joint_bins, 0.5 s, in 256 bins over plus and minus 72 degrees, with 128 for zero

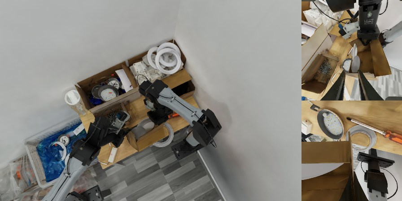R joints 22 86 71 -94 -19 9, 143 -192 157, -41 19 -89, 10 -96 -25, 2. L joints -55 82 76 -40 18 4, 182 -44 240, 11 -71 -70, -93 -33 19, 31. Camera -43 -59 1278, 27 -13 -96, -45 -89 -1

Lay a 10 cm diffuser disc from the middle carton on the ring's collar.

128 126 127 129 135 122 0 122 135 133 128 123 124 84
